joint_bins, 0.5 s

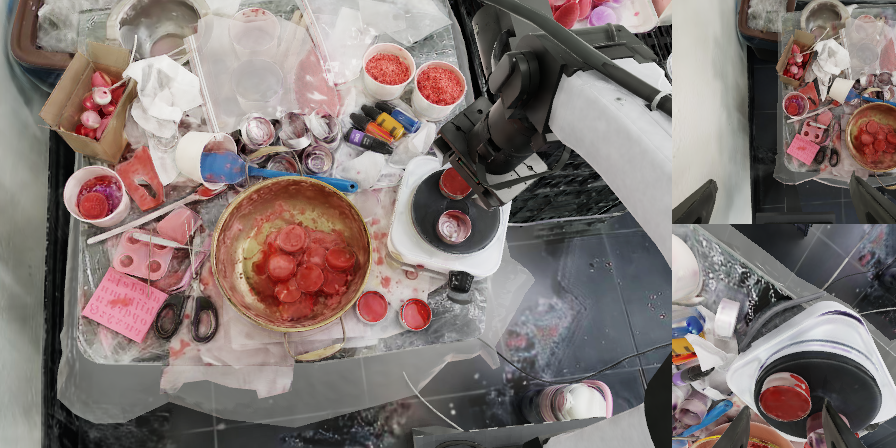R joints 4 102 74 -59 -3 60, 333 -194 85, 6 6 -100, -82 -57 -8, 48. L joints 13 78 99 -84 7 11, 277 273 317, 47 -2 -88, -1 -100 2, 92. Camera 106 6 678, 29 -8 -95, -9 -99 5

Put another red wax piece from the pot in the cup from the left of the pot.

153 117 144 102 138 156 135 128 128 128 128 128 128 255
